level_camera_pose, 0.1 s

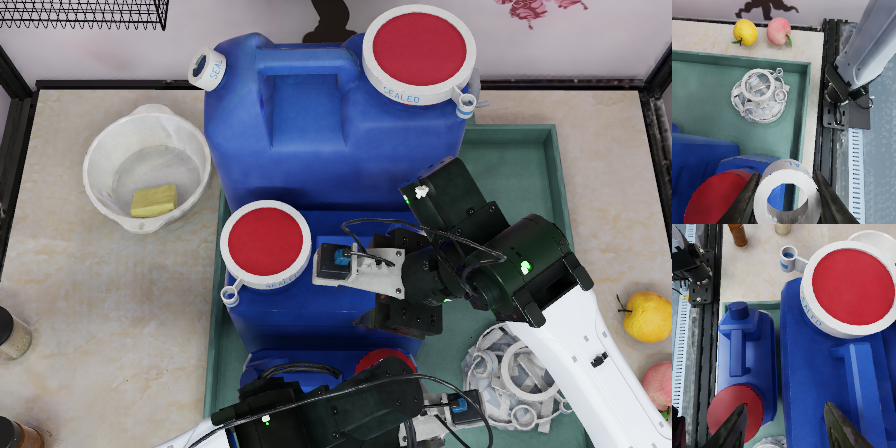R 31 742 246, -59 81 6, 4 -5 100, 57. L 104 810 119, 67 73 12, 14 4 -99, 40. Camera 1076, 0 91 41, 100 0 0
R508685312441581506504495600057 L526702280567573512514504401040

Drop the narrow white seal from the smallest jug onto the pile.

R507682313437578507502492600058 L536703284568570520521507403000
